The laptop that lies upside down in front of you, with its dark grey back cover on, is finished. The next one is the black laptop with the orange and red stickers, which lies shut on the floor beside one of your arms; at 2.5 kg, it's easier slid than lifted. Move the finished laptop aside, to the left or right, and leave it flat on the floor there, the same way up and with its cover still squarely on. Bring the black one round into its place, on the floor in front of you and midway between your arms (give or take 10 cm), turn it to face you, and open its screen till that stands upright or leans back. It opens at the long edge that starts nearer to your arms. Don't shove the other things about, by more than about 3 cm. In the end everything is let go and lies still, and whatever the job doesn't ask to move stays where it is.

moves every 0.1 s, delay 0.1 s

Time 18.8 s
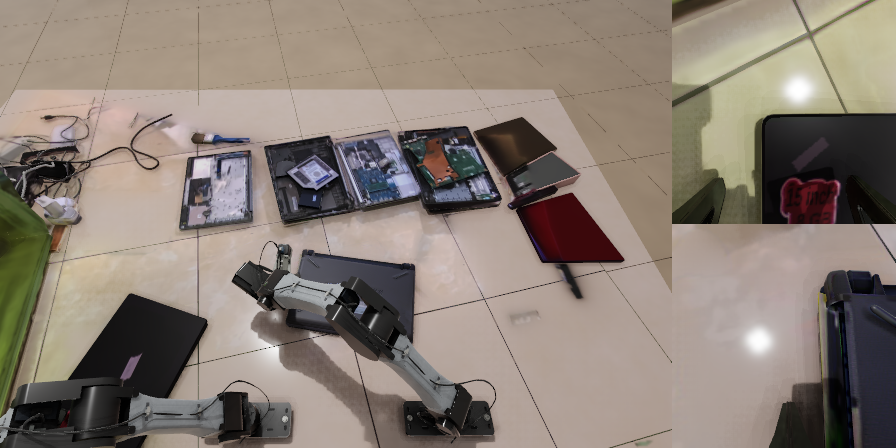C555 R469735362508577563599497490000 L347731263475591533527474593086

hold
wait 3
L494499505500501500500
L489498511
L484497513500502500500
L480493516
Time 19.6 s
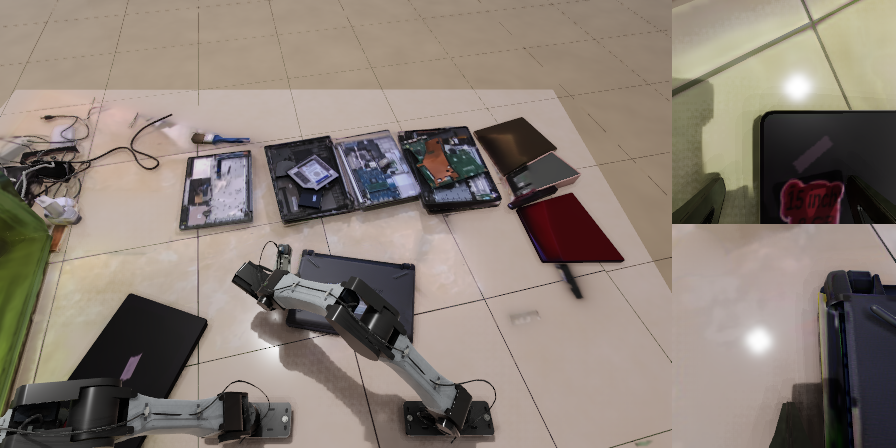C555 R469735362508577563599497490000 L347733264477592533527474592086

L481490514500502502500
L488492513
L492493511
L495494512501500502500
L496494512
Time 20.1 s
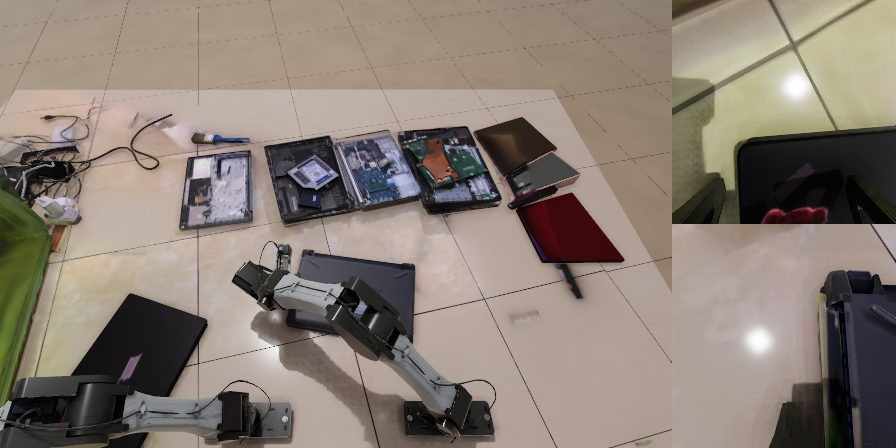C555 R469735362508577563599497490000 L344733268477591534530474592086

L497494512501501501500
L501495514
L500494512
L500494509
L499494506
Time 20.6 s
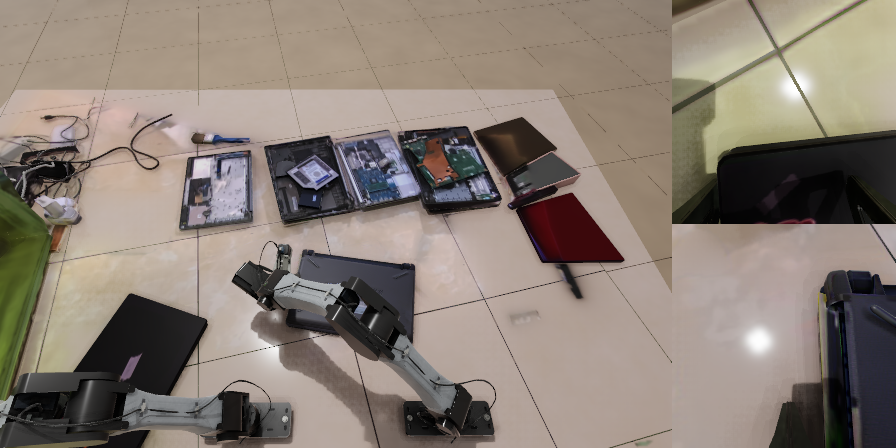C555 R469735362508577563599497490000 L344733271477591534531473591086

L499494505
L499494506
L499494505
L499494505
L499494505
L499494505
L499494505
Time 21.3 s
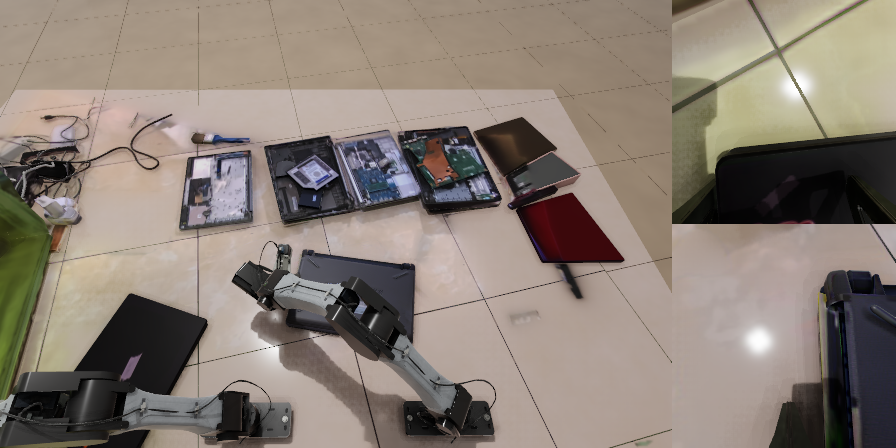C555 R469735362508577563599497490000 L344733271478592533530474592086

L499494505
L499494505
L499494504
L499494504503501502500
L499494504
L500494504
L499495504
L499495504
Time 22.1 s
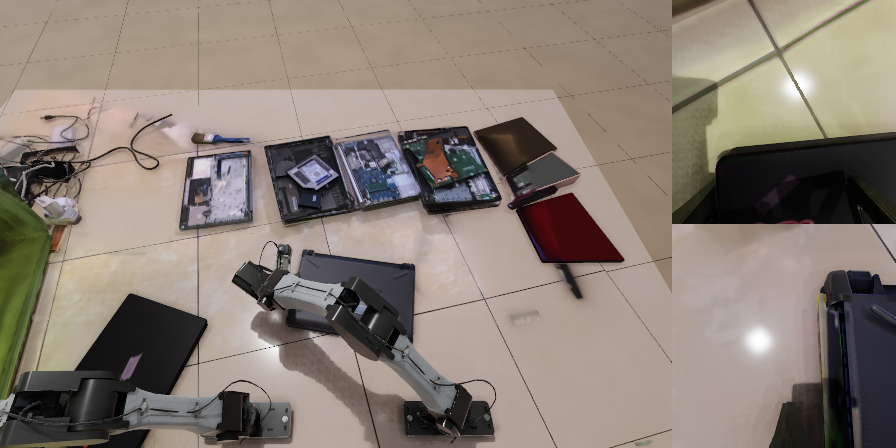C555 R469735362508577563599497490000 L344733271477592533530475592086

L499496504
L499496504
L499496504
L499496504
L499496504
L500497504
L500497503
L500497503
L500498503
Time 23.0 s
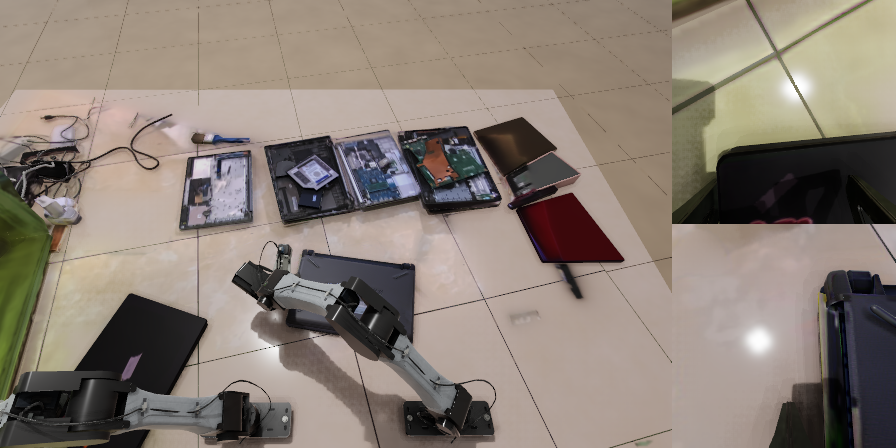C555 R469735362508577563599497490000 L343732271476591534530474592086

L500498503
L500498503
L500498503
L500498504
L500498503
L500498503
L500498503
R511503500501500499500 L504500517504502499500
R522505501501501497500 L509501530508504498500
R536507499501502494500 L512500539511506497500
R547506501500504490500 L514499547514508496500
R548506500500504491500 L515498553515509496500
